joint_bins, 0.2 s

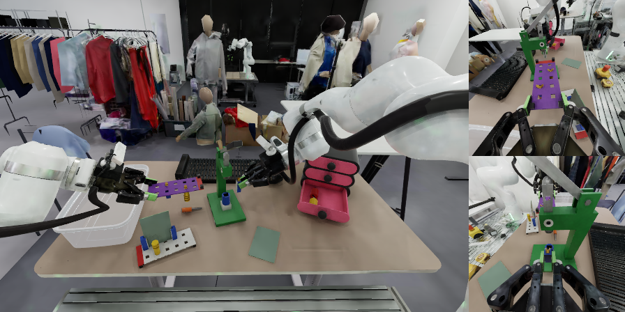R joints 34 20 -20 -115 76 103 -131, 495 -38 120, -25 87 -43, 96 27 -1, 16. L joints -40 -30 40 -159 -66 136 125, 408 240 158, 25 -85 -46, -96 -28 0, 71. Camera -118 11 589, 86 -3 -50, -2 -100 2

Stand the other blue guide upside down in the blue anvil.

128 128 129 128 128 129 128 0 128 128 128 128 128 128 128 93
